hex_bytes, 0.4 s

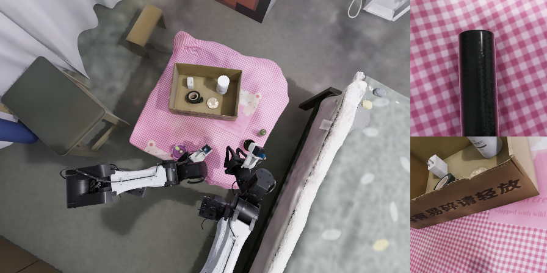R 109 772 69, -23 48 85, 83 56 -9, 46. L -26 912 42, 37 87 33, 67 0 -74, 21. Camera 930, 0 99 16, 100 0 0

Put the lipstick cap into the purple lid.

79D7997CD8A37F082E84F8027FE8007F781D7FBFFD
